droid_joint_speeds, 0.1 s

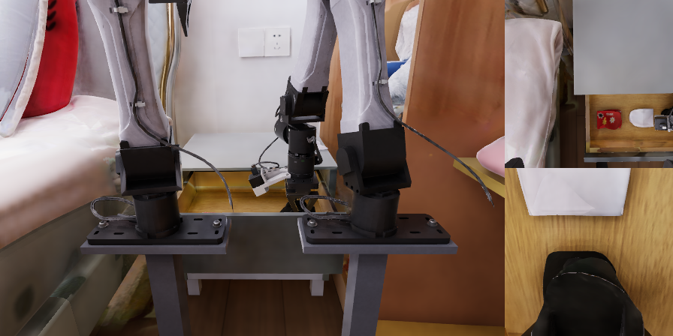R joints 18 107 38 -20 1 -72, 230 -81 250, 1 0 -100, 100 0 1, 55. L joints 12 76 99 -85 7 12, 270 201 638, 47 -1 -88, -3 -100 0, 92. Camera -409 -1 594, 93 4 -35, 3 -100 -3

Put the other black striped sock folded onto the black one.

[-0.01, -0.01, 0.01, 0.00, 0.00, -0.02, 0.45, 0.00, 0.00, 0.00, 0.00, 0.00, 0.00, 0.00]
